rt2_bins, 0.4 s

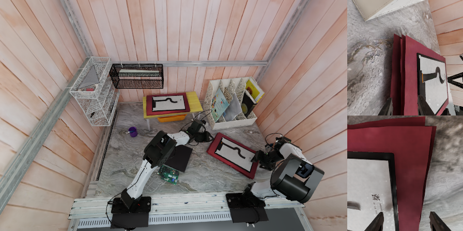R 183 -426 56, 10 15 -98, -58 -80 -17, 55. L 356 -179 57, 8 -85 -51, -35 -50 79, 30. Camera -104 103 896, 62 -4 -78, -4 -100 2

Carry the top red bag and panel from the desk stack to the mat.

0 132 134 127 129 129 122 99 129 125 117 128 129 129 169
